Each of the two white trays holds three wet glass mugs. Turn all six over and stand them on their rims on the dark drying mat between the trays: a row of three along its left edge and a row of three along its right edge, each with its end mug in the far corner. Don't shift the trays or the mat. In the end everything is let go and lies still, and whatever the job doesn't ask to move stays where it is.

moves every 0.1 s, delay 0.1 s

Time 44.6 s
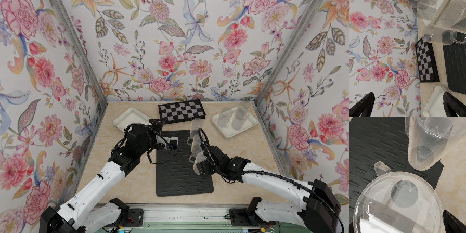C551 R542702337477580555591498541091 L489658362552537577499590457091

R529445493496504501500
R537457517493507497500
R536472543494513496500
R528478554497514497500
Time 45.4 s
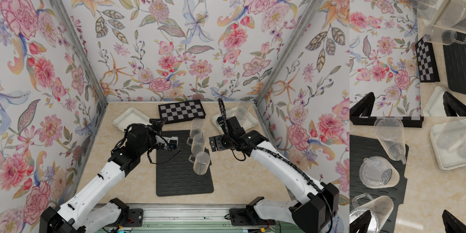C551 R560680361495581559599497513091 L489658362552537577499590457091

R520468573509520502500
R522468574510522502500
R525480572510523501500
R528492569510524501500
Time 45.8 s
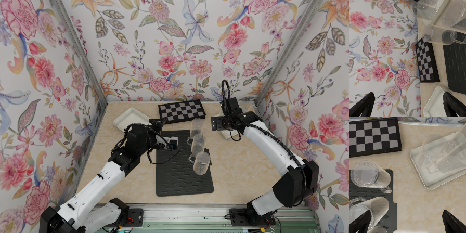C551 R566674381506577563600496495091 L489658362552537577499590457091

R529515557510524501500
R530530549510523501500
R525532537510520501500
R521531531510517501500
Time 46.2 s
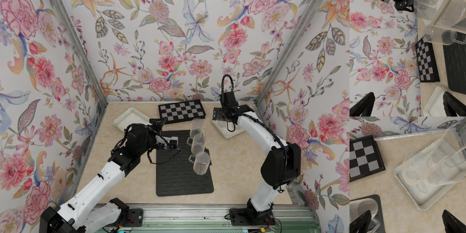C551 R575684398524573564596494471091 L489658362552537577499590457091

R512516522509512502500
R506501516508507502500
R502492511507505502500
R502492508505503502500
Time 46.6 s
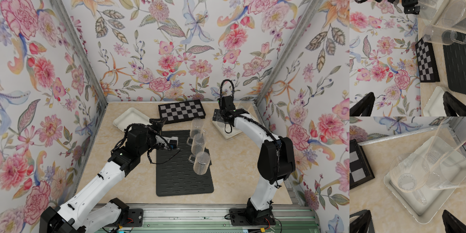C551 R578690402529570565593495464091 L489658362552537577499590457091

R502494506504503502500
R501495505503502502500
R501496504502502501500
R501496503
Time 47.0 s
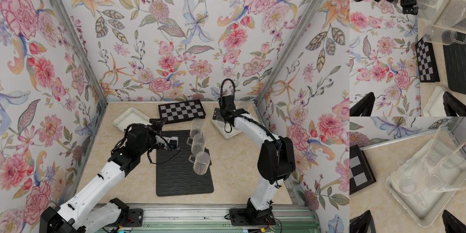C551 R578689403529569566593497462091 L489658362552537577499590457091

R501497502
R500497502
R500497502
R499498502
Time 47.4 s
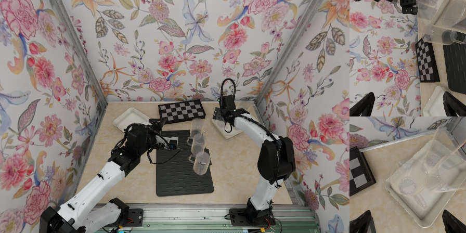C551 R578689403529569566592498461091 L489658362552537577499590457091

hold
hold
R500502499
hold
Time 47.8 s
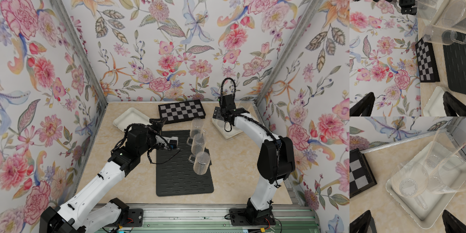C551 R578688403529569566592498461091 L489658362552537577499590457091

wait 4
R498505502498504499500 L501501500496499495500
R495510505497509499500 L501501500491499491500
R501513521501509500500 L501502499485497484500
R508516531505506502500 L501503498479497479500
R513520533505503502500 L502507496475497475500
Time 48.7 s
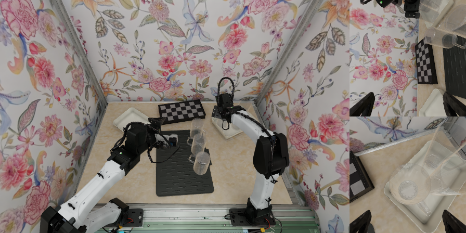C551 R578693408534569563589496455091 L490657363554537576510586451091

R515521535506502502500 L503510496471497473500
R512518533506500502500 L504511495470497472500
R506517530505498502500 L504510494469497472500
R501512525504496502500 L504509494469497472500
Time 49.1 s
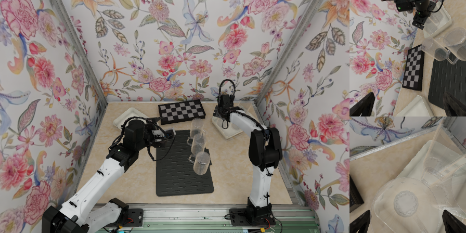C551 R584702416537568563587497451091 L490658362561539569533567433091

R499508522504496502500 L504509494469497471500
R498502515504497502460 L505509494469497471500
R496498511503497501460 L505508493469497471500
R495500502501497501460 L505508494469497471500
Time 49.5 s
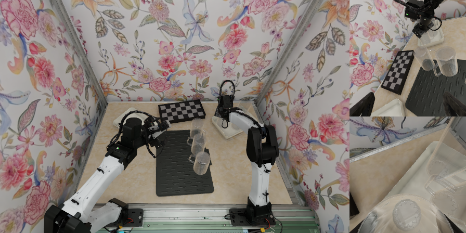C551 R585705420537568564587499451074 L491659361569538562551536422091

R495503496498498500460 L505508494470497471500
R496491494498498500460 L505510495470497471500
R496479494 L505512494469498471500
R497459492502498506490 L504513495469498471500
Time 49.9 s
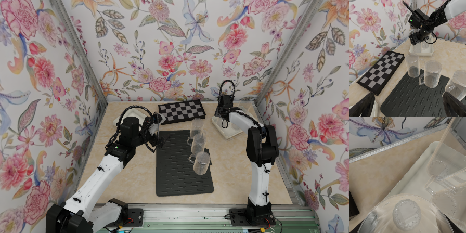C551 R585705420537568563587498452074 L492658360575534557559504419091

R497440493508498511490 L504512495469498471500
R495421494516498520490 L504510495470497471500
R496405496522499527490 L504509495470497471500
R495400496524498532490 L504508496471497471500
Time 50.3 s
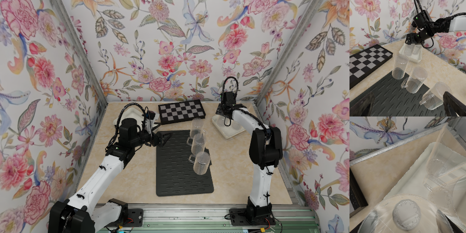C551 R585692418528569566587511452074 L494659359582526551557462427091

R492405495523496535490 L503508497471497471500
R485411492521494536490 L503507498471497471500
R478413490520492537490 L502506498471497471500
R460427477519490538490 L502505498471497471500
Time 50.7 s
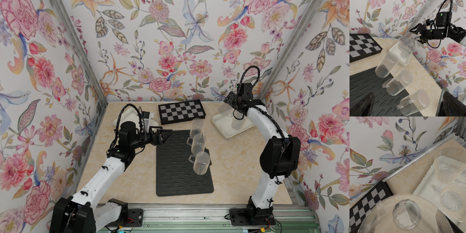C551 R585673417511563577579541455074 L495659359585517549547433442091

R445439466519489538490 L501505498471496471500
R435460457518487538490 L501505498472496471500
R429474457518486539490 L501505498472496471500
R427480459518484539490 L501505498472496472500
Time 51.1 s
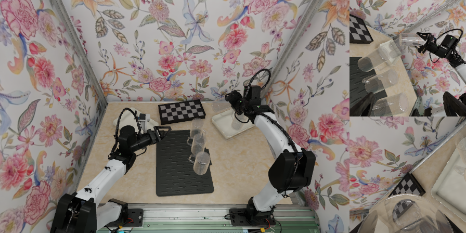C551 R570665405484553583559572465074 L495658359586505550524408468091

R429479461518484539490 L501504499473496473500
R430472460519483539490 L500503499476496476500
R430466459520482540490 L501504499479496478500
R434464458519481538490 L509505504484497485500
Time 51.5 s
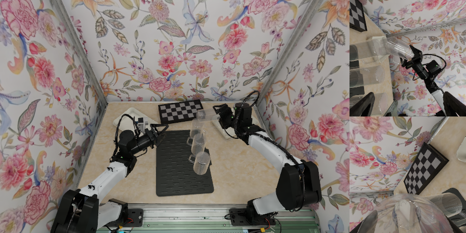C551 R548672391459541581535590473074 L494657360585496553502401490091

R437463458517481537490 L517506510489498491500
R446462462516483531490 L521506514492498496500
R454461465515485527490 L521501517496498498500
R471459476514490519490 L513496512499497499500
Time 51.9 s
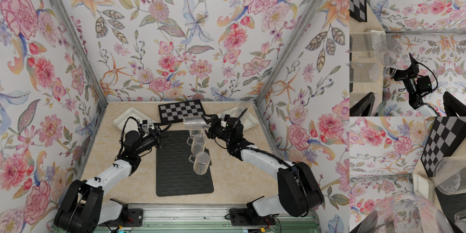C551 R530673380439523576513597480074 L500659363584497554496400501091

R485463485513494514490 L507497506
R494469491511496509490 L502500502
R497475492509497506490
R497480492508497505490
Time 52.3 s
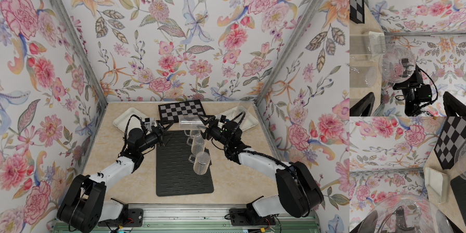C551 R527668379436515575505599485074 L501659365583496555495400500091

R497482492507497504490 L502501500
R497483492507497504490
R497484493506497503490
R498487495505498502490
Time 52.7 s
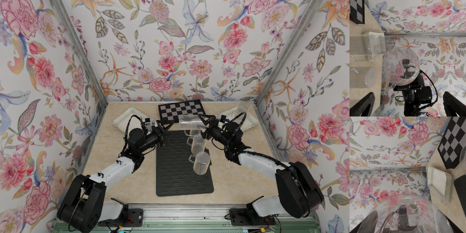C551 R526665377434510575502599489074 L502659365583496556495400500091

R499492497503499501490
hold
R500502500
R500504500
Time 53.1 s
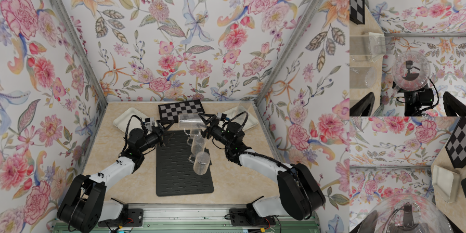C551 R526662377433506574501600493074 L502659365583496556495400501091

R500503501
R500503501
R501503501
R501503501
R501503501
R501503501
R501503501
R501502501 L504498503500501499500
L508496507
L520495515499501499500
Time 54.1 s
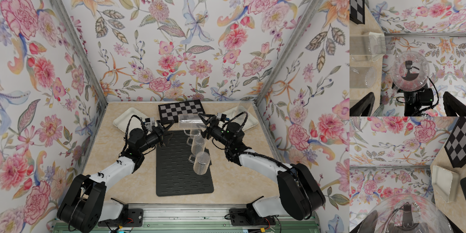C551 R526663377433507574501600492074 L503659366583497555495400501091

L529494521
L532496524
L530499525
L522499522
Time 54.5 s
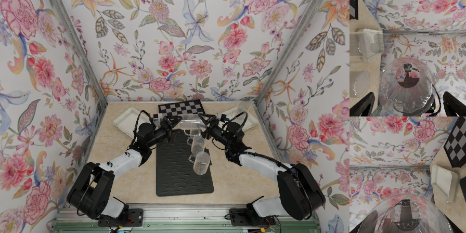C551 R526663376433507574501600491074 L513658372585497553495400503091

L518497519
L509496513501498500460
L503497508501498500460
L499498505501498500460
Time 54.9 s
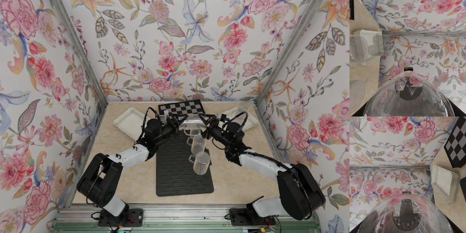C551 R526663377433507574501600492074 L518658375584498554495400503073

L499498504501498500460
L499498504501498500460
L499498504501498500460
L498498503
L496498502
L496498502
L496498501
R500500500500500500519 L495498501
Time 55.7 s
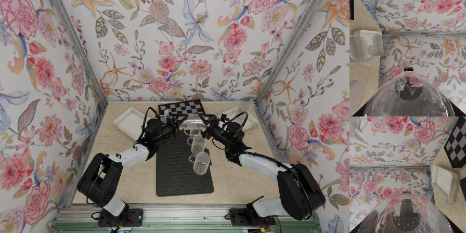C551 R526663377433507574501600492074 L518658375584498554495400503073

R499501500500500500519 L495498501
R516503488499500498518 L485501500500498501490
R533506477498501496500 L477504497500499503490
R544504477497500490500 L471501501503496508490
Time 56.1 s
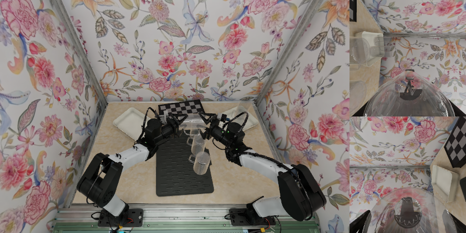C551 R529663374434507574502600492091 L516660377583500556496400505073

R545502487497500483500 L469498503506494512490
R539514501493499476500 L473501505507493519490
R535529508488498472500 L474506507507492524490
R535540512485497468500 L475513511506492530490
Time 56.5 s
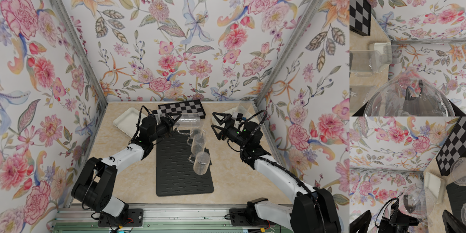C551 R546660374440517578519598493091 L508662380578510562511401502073

R537546514483497466500 L474519513505493533490
R538549516483497464500 L475523513504495536490
R540547515483497463500 L475527512503497538490
R543545515484498462500 L474529513502499540490
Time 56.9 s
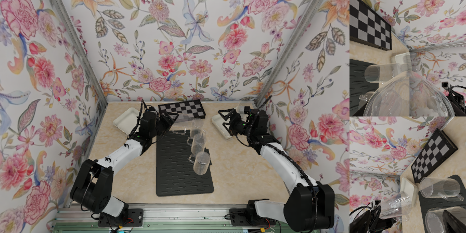C551 R560668382450543575549585484091 L502668385566530568542409500073

R548542517485499461500 L473533515500500541490
R551541517485500460500 L472536514498501541490
R553541518485501460500 L472535513497503541490
R555539518485501460500 L473535510496505541490
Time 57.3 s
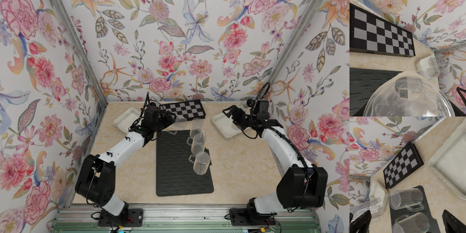C551 R575675390471565570577560477091 L497677391550553568573431500073

R556538518485502460500 L474534509495507540490
R557535518485502461500 L476535505493509539490
R557533517485503461500 L479536503492510539490
R552530514487503466500 L483535499491510536490
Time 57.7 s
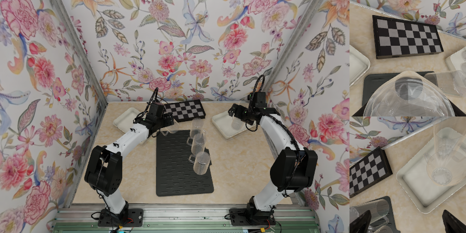C551 R592682399498577564593526472091 L490687395531571563593463497073

R549527512488503470500 L486533497491511533490
R535521504490502480500 L490535494492510526490
R522514500493502488500 L492536493493508520490
R512510496494502494500 L493534494495505512490
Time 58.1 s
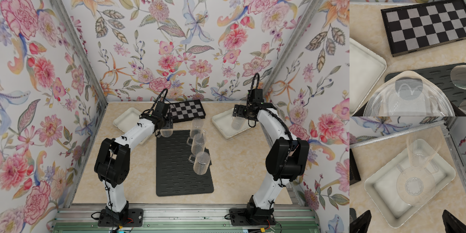C551 R603687403516579559596502471091 L487698395515582556599488491073

R507508496495502497500 L495530495497504507490
R505508496496502498500 L496522494498502504490
R504509497496502499500 L497515495499502502490
R503509497496502499500 L499510497
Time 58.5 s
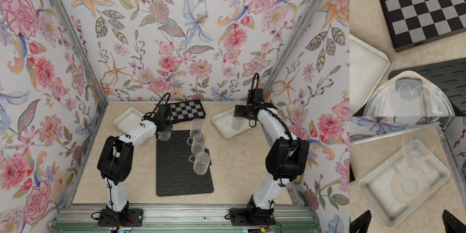C551 R604687402519579558596499471091 L485703394511583554599494489073

R502508498497501500500 L499508497
R501504499 L499508496
L499509495
L499507496
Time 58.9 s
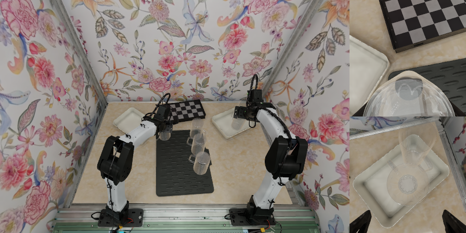C551 R605689402519581556595498470091 L485704394511583554599494488073

L500504497
L500502499
L500502499
L500502499
L500502499
L500502499
L500502499
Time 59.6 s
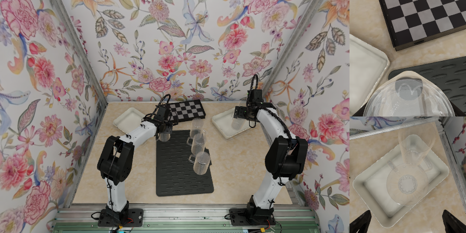C551 R605689402520581556595498470091 L485705394511583554599495488073

L500502499
L500502499
L500502499
L500501499
R504512514502500500500 L500502499499500500520
R508525528504501500500 L500503499499500500520
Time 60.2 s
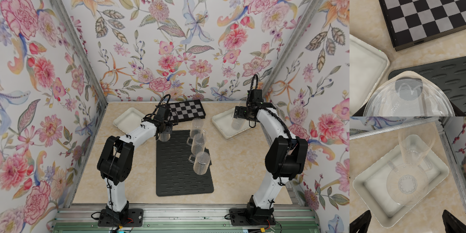C551 R605689402520580556595498470091 L485705394511583554599494488073

R510535536504500500500 L498488487499500500518
R508540536503499500500 L497472476
R505530530503499500500 L496460474503495489500
R503519526504498500500 L497450477507491478500
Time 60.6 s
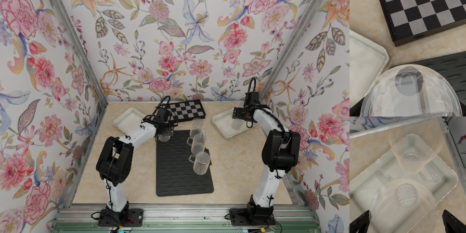C551 R608703411520581555595498468091 L485703389513584553599493487091

R501506518505498500460 L497454482508488470500
R500501511504498500460 L500460487508487465500
R498502501500498499460 L502465490507487463500
R497504495497498499460 L506465490507489461500
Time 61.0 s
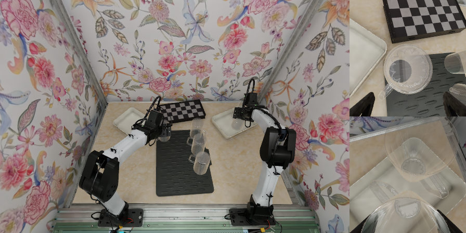C551 R608704414520579558595500468073 L484694382528575560594467496091

R496493493497498499460 L511461490508491460500
R496481492497498499460 L513458490508492459500
R495461490500499501490 L513455489507494458500
R495443490505500504490 L512453488507496457500
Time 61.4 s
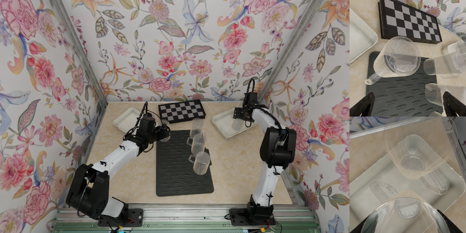C551 R608702413519581555595499468073 L487687376547559565577436502091

R494425488512501512490 L512451486506498457500
R492411486518502519490 L512450485505501456500
R493403486522503525490 L513448483504504456500
R491404488523502529490 L513447481504506457500
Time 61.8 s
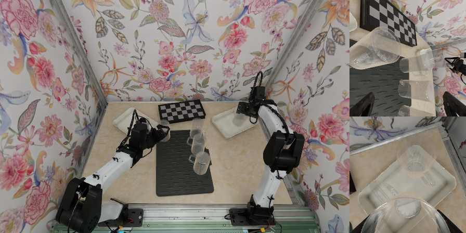C551 R608683410511577563593515465073 L490679370564536567547412502091

R480411486521500532490 L514446479503509459500
R469419483519497534490 L514444477503512460500
R448440476516495535490 L512446478503513465500
R434457471515493535490 L510449478503513469500
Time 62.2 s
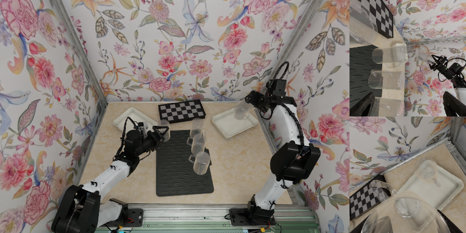C551 R604662407493564576581548467073 L493669364578511562513401502091

R423477468514492535490 L515457490503509479500
R418487472514490536490 L519465501503506486500
R420489477515489536490 L522474510502503492500
R423486479515489536490 L524478516501501495500
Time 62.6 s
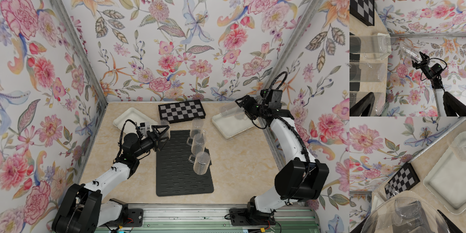C551 R579664395468554578562574474073 L498664361583500555498400503091

R424481478515488535490 L515477513502499496500
R425476477515487535490 L507477510503498496500
R427474475513485534490 L501480507503498497500
R429475474512484534490 L500481506503498497500
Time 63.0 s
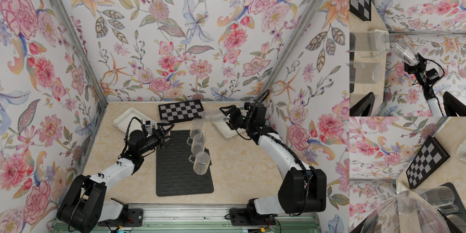C551 R555669387446538575537591480073 L502663363584500554497400504091

R433475474510484531490 L501481506503499497500
R436476473509483530490 L501481506503499497500
R445477476509485525490 L501484505503499497500
R452483479507488520490 L500492503
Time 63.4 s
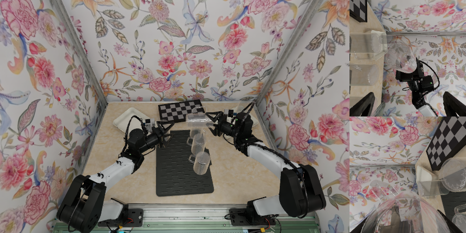C551 R533668379427520565513598485073 L502659365583497555495400501091

R471484485507492513490 L500498501
R486482491507496509490
R497483495507499506490
R499488496506500504490
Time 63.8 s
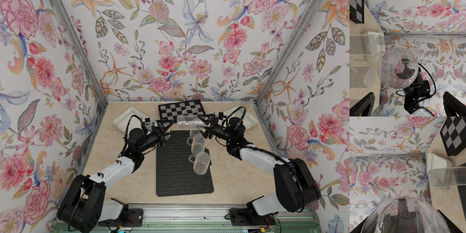C551 R525666376421512561505599487073 L502658365583496556494400501091

R499492496505500502490
R499494496505499502490
R500495497504499501490
R500495498504500501490
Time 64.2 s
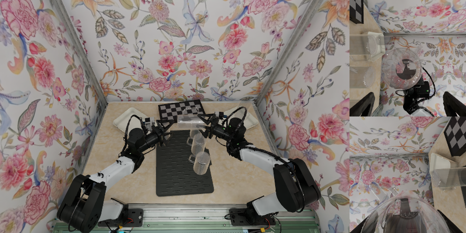C551 R525665376421509561503599489073 L502658365583496556494400501091

R499496498
R500498498
R501498500
R500499500
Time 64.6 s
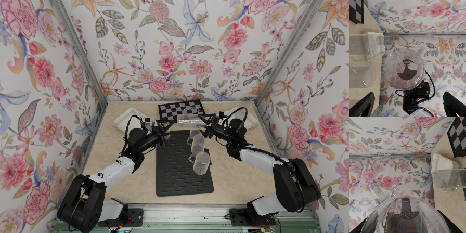C551 R525664376421507561502600491073 L502658365583496556494400501091

hold
L503503505498500500500
L506505511496501500500
L517504518496501500500
L526500522497501500500
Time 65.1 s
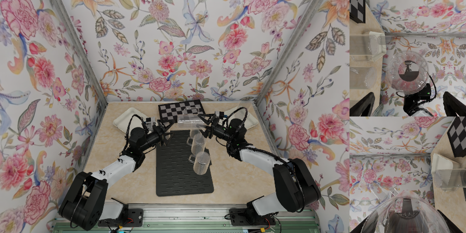C551 R525664376421507561502600491073 L504660368583497555495400503091

L531498522
L530498522
L522499519
L517500517498497500500
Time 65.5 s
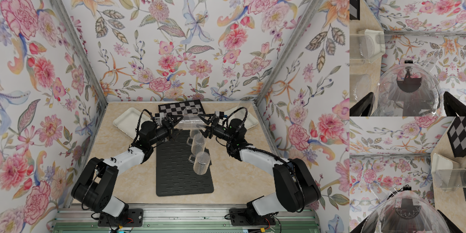C551 R525664376421507561502600492073 L515660374585498553495400505091

L508500511499497500460
L503500507499498500460
L499501504498498500460
L499500503499499500460
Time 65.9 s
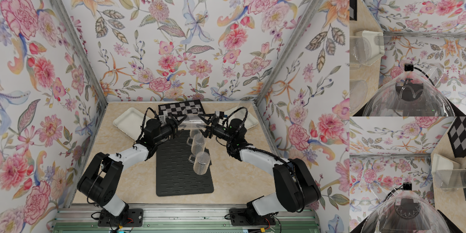C551 R525664376421507561502600492073 L517660376584498554495400505071

L499500503499499500460
L499500503499499500460
L498500502
L497500501
L496500501
L496500500
R500500500499499500520 L497500499
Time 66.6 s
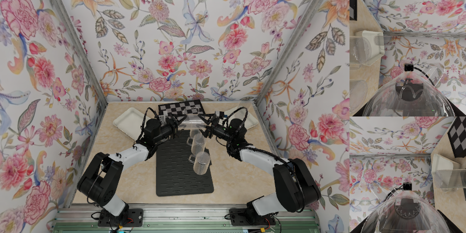C551 R525664376421507561502600492073 L517660376584498554495400505072

R500500500499500500520 L497500499
R520500490500501498518 L488496499500499502490
R539502481501503496500 L479489498502500503490
R557510486503510488500 L475487497504501508490
